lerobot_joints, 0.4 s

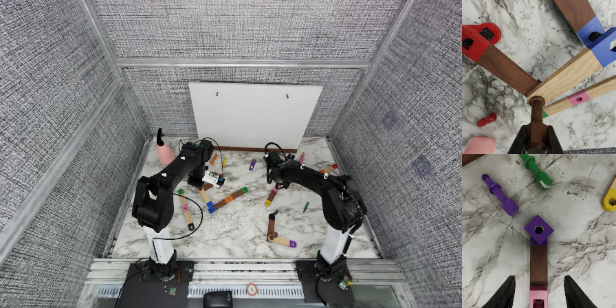R joints 26 108 72 -37 27 55, 397 -199 64, 44 -29 -85, -55 -83 0, 50. L joints -19 107 89 -72 -6 82, 333 208 112, 3 11 -99, -98 21 -1, 20. Camera -124 59 886, 64 0 -77, 0 -100 0
{"right_j1.pos": 25.7, "right_j2.pos": 107.6, "right_j3.pos": 72.5, "right_j4.pos": -37.5, "right_j5.pos": 26.5, "right_j6.pos": 55.0, "right_grip.pos": 54, "left_j1.pos": -19.4, "left_j2.pos": 106.8, "left_j3.pos": 88.7, "left_j4.pos": -71.9, "left_j5.pos": -6.2, "left_j6.pos": 81.9, "left_grip.pos": 21}

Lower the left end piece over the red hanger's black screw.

{"right_j1.pos": 25.7, "right_j2.pos": 107.6, "right_j3.pos": 72.5, "right_j4.pos": -37.5, "right_j5.pos": 26.5, "right_j6.pos": 55.0, "right_grip.pos": 54, "left_j1.pos": -19.5, "left_j2.pos": 106.9, "left_j3.pos": 88.1, "left_j4.pos": -71.6, "left_j5.pos": -6.3, "left_j6.pos": 82.1, "left_grip.pos": 0}
